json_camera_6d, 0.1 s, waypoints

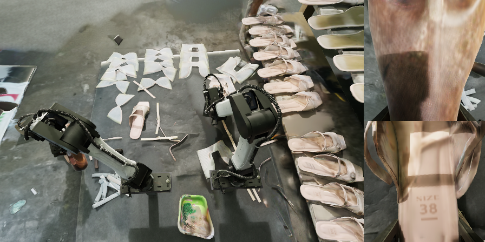R 170 -50 1024, 17 -5 98, 97 19 -16, 65. L -499 129 929, -2 46 89, 88 -42 24, 66. Camera 1056, 0 -47 -88
{"right": {"position": [0.170, -0.050, 1.024], "rotation": [0.181, -0.980, -0.086, 0.969, 0.193, -0.158], "gripper": 0.065}, "left": {"position": [-0.499, 0.129, 0.929], "rotation": [-0.480, -0.784, 0.393, 0.877, -0.417, 0.238], "gripper": 0.066}}

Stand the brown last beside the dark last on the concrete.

{"right": {"position": [0.120, -0.039, 1.087], "rotation": [0.098, -0.989, -0.110, 0.993, 0.105, -0.062], "gripper": 0.026}, "left": {"position": [-0.579, 0.178, 0.914], "rotation": [-0.600, -0.700, 0.388, 0.800, -0.533, 0.277], "gripper": 0.025}}
